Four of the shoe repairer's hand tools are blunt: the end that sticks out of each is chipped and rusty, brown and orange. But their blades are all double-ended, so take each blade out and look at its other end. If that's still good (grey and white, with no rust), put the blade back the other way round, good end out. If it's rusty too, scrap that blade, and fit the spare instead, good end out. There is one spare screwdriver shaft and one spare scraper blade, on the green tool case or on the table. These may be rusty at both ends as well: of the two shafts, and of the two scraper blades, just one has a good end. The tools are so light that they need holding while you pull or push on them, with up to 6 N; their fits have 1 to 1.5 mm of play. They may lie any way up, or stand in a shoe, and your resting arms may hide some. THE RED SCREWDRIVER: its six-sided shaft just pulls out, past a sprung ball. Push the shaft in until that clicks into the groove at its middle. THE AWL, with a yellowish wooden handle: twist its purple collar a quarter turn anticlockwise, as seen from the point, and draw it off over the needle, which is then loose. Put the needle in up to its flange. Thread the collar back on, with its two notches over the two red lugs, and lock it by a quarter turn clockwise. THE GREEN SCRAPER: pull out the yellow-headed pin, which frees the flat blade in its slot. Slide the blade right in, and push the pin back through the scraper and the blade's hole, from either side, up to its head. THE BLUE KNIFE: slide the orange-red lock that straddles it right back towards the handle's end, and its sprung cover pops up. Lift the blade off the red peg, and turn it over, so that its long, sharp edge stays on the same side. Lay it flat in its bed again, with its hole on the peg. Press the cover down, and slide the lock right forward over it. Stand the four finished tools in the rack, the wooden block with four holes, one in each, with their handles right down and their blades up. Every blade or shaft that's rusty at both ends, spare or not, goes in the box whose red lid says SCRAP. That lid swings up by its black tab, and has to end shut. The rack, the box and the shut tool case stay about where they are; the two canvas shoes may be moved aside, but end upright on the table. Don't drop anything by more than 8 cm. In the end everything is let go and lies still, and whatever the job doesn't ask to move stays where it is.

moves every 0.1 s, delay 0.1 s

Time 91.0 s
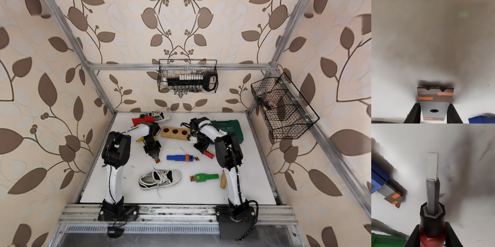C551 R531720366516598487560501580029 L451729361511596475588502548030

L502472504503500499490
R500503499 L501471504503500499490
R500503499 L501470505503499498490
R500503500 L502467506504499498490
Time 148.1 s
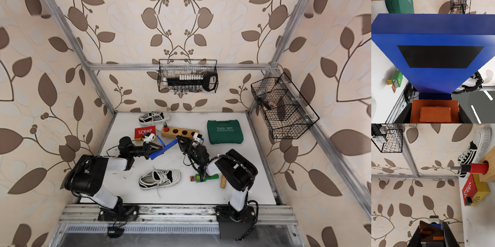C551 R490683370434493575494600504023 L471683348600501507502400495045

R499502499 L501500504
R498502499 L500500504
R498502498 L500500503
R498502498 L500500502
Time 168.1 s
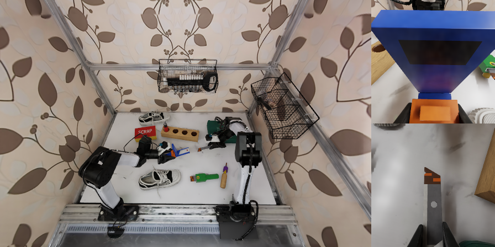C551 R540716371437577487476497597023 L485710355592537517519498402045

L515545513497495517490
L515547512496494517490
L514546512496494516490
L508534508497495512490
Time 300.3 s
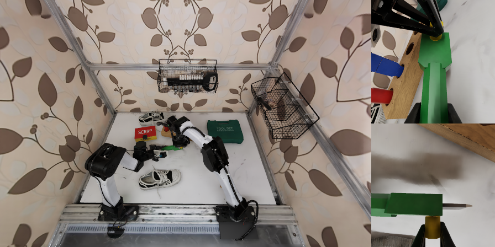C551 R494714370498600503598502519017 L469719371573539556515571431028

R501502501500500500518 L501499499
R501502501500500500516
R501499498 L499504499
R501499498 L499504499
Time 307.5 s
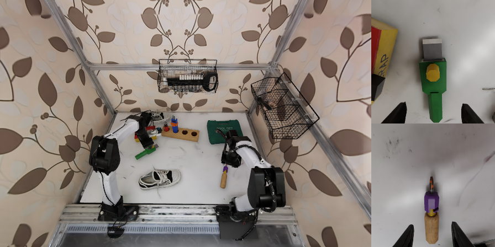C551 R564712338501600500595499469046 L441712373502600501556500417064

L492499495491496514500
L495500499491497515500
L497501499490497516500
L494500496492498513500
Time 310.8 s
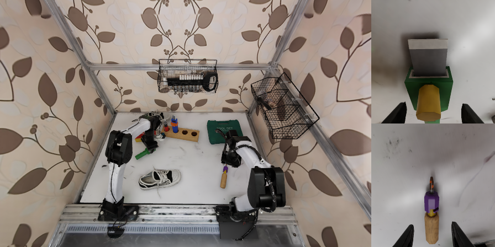C551 R564712338501600500595499469046 L439724372482597484560498420064

L500515505
L500510504
L500505504
L499502503
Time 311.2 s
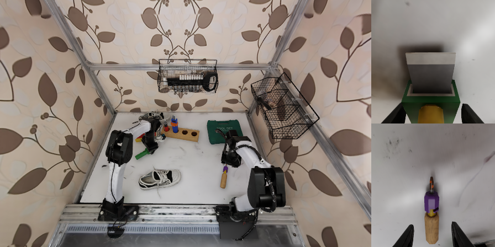C551 R564712338501600500595499469046 L440728372483597485560499420064

L499501502
L499501501
hold
hold
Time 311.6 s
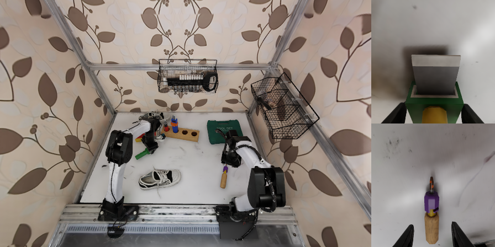C551 R564712338501600500595499469046 L439728373483598486561499421064

L500500500500500500460
L500500500500500500460
L500500500500500500460
L500500500500501500460
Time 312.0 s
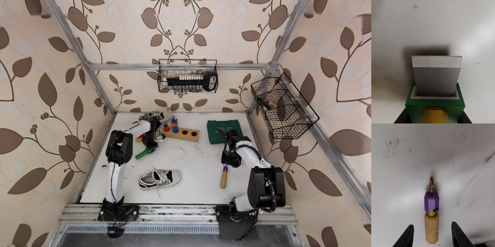C551 R564712338501600500595499469046 L439728373483598486561499421044

L500500500500501500460
L500500500500501500460
L500480500
L500460500
L500460500
L500467500
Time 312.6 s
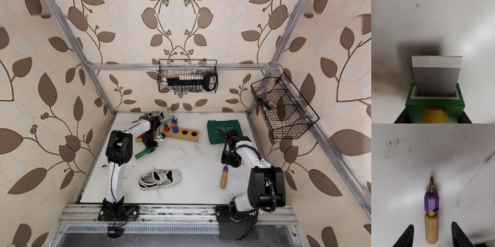C551 R564712338501600500595499469046 L439725373483597486561499421044

L498479495
L498482495
L499483497
L500483499
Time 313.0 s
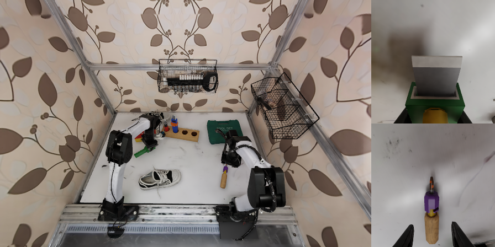C551 R564712338501600500595499469046 L439723373482597484561498421044

L500483500
L501485502
L501488503
L501493503
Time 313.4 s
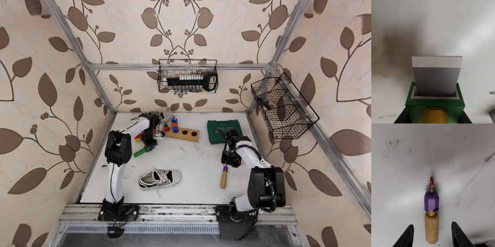C551 R564712338501600500595499469046 L439720372483597485561498421044

hold
L500502500
L500503500
L500503500
L500503500
L500503500
L500503500
L500503500
L500503500
L500503500
R499515499498500500500 L507500501504498498490
R498530498497500501500 L513496502508496495490
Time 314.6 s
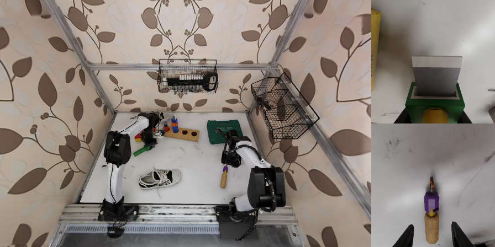C551 R564713338501600500595499469046 L439718373483598486561499420044

R498541498496499501500 L518493502512494493490
R498535501 L525485506517492490490
R498525507 L533480509522491488490
R499519510505500501500 L537479512524490486490
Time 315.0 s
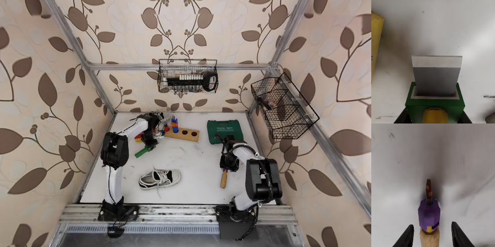C551 R564724335501600493595497469046 L442717372488599494564503423044

R499518509504500500500 L537481513525488486490
R499513506 L537482515525488485490
R499507505 L537482517525487485490
R500502505 L538480518526487484490
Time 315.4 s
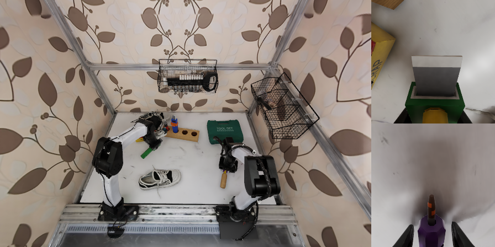C551 R564730337500600495595498469046 L451713372498599513571511431044

R500500504 L538478520527487484490
L538476520528487483490
L537474523529487483490
L536472524530486483490
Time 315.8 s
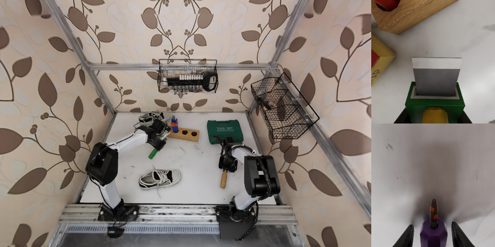C551 R564730338500600496595499469046 L461710372507594532578515440044

L536470525531486483490
R500500500500500500460 L537467525531486483490
R500500500500500500460 L537464525532486482490
R500500500500500500474 L536462525532485481490
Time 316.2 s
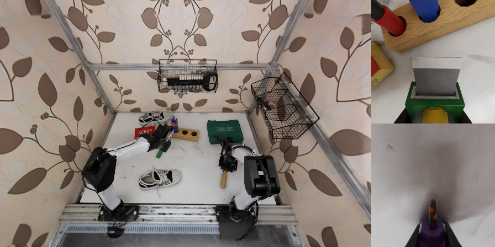C551 R564730338500600496595499469026 L469708373512586550584518449044

R500500500500500500475 L534460524532485480490
R500500500500500500475 L534458524532485480490
L533456523533484479490
R500485500 L531457522532485480490
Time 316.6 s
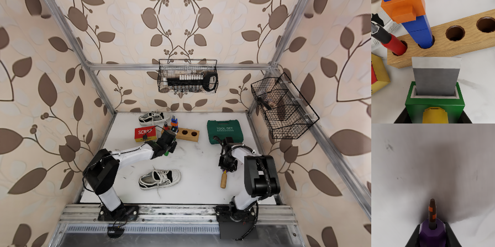C551 R564730338500600496595499469026 L479703375515569570591519463044

R500472500 L527463519529486481490
R500462500 L522470518524487484490
R500465502 L514479515518490487490
R500476499 L515480513518490487490
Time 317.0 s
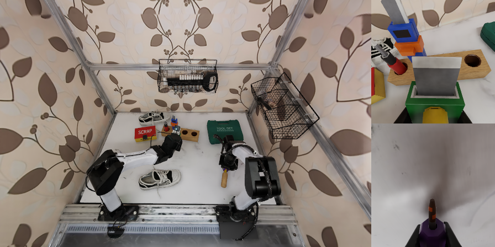C551 R564724338500600496595498469026 L487696378515551585595515474044

R500487495 L518478512520490486490
R500491496 L520478510520490486490
R500491499 L516481508516492487490
R500492501 L512479508515492487490
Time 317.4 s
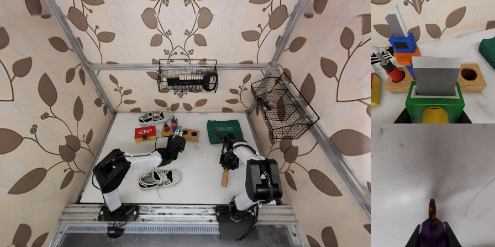C551 R564722338500600495595498470026 L491694380513541590597513480044

R500492502 L510478509515492487490
R500492503 L512479508515493488490
R500493503 L514481506514494488490
R500496502 L514480506514494488490
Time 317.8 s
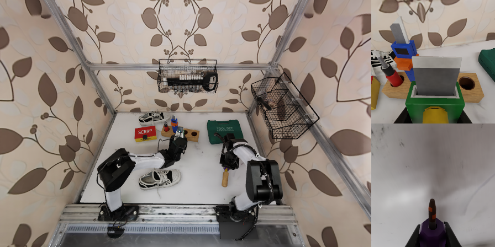C551 R564721337500600496595498470026 L494693380510532594599510486044

L514477506514494488490
L512477507513495489490
L510478506511496490490
L507479506509497491490
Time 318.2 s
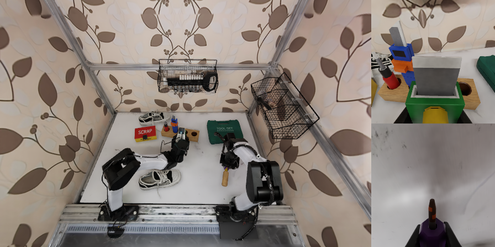C551 R564720338500600496595498470026 L496693381509526596599507489044

L506482505508497492490
L507483504507498492490
L507484504507498492490
L507486503506499493490
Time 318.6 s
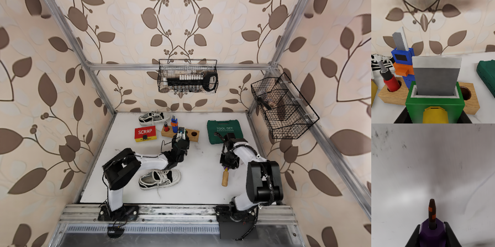C551 R564720338500600496595498470026 L496691381507524597599506491044

L505489502505499494490
L503492502503499496490
L501494501502500497490
L500497501
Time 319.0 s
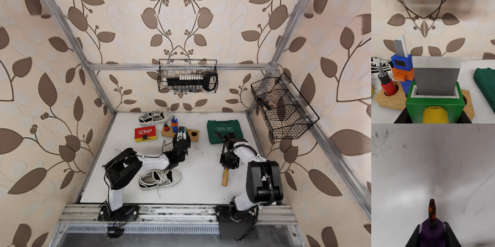C551 R564720338500600496595498470026 L498688382507518598600501493044

hold
hold
L500502499
L500503499
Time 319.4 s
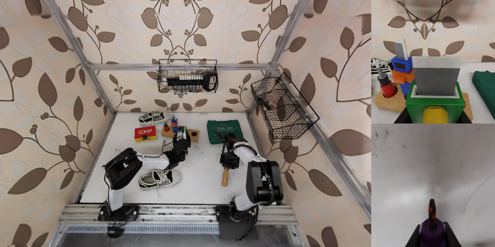C551 R564720338500600496595499470026 L498687382507517598600499493044

L500503499
L500502500
L500502499
L500502499
L499502500
L500499514500500501490
L501496529501499501490
L504493541
L504491548
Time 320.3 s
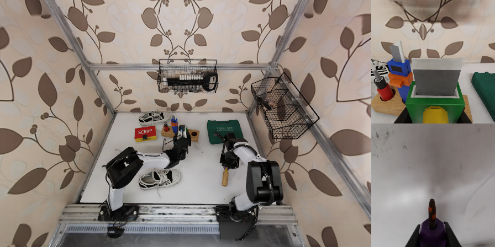C551 R564720338500600497595499470026 L499686386508517598600499492044

L504492543
L505494536499502502490
L506497528498503503490
L505500518498503503490
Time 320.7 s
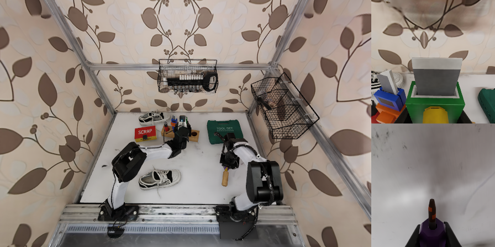C551 R564720338500600497595499470026 L499683400506515599600498494044

L504508510498502503490
L504514505
L503516503
L502514503
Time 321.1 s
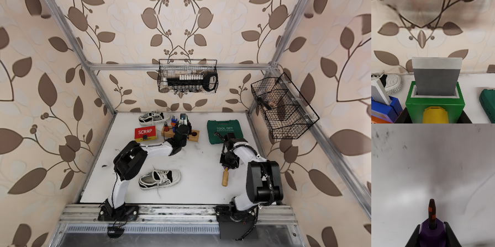C551 R564720338500600497595499469026 L500685403508518598600500492044

L502510503
L501508502
L500509502
L500511502
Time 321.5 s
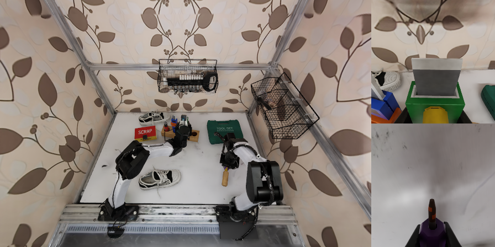C551 R564720338500600497595499469026 L500688403508518598600501492044

L500509501
L500508501
L499505501
L499504501
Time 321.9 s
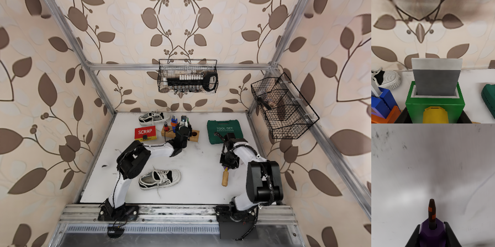C551 R564720338500600497595499470026 L500690403508518598600501492044

L499504501
L499504501
L499505501
L499504501
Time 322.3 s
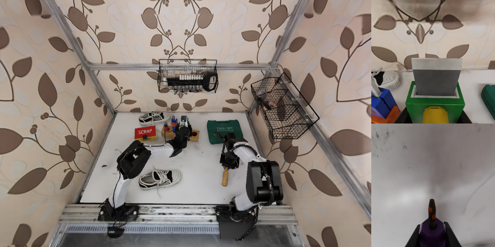C551 R564720338500600497595499469026 L500690403508518598600501492044

L499502501
hold
hold
hold
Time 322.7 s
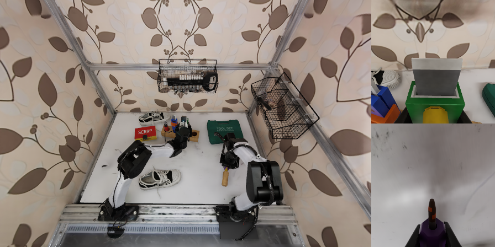C551 R564720338500600497595499469026 L500691403508518598600501492044

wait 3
L500503500
L500506500
L500509500
L500513500
L500520500
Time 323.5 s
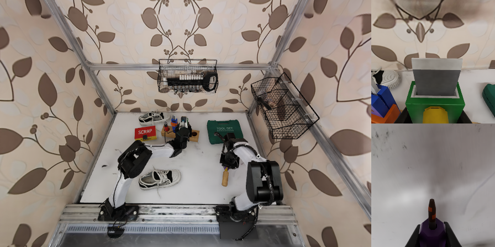C551 R564720338500600497595499469026 L500691404508517598600501492044

L500525500
L500528500
L501531499
L501520500
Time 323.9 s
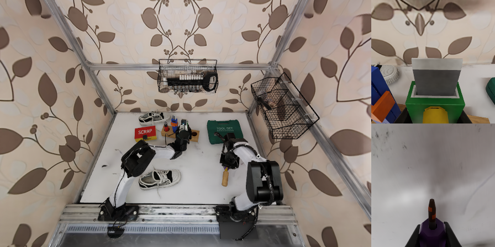C551 R564720338500600497595499469026 L500700404508518598600501492044

L501508500
hold
hold
L501501499500500499515
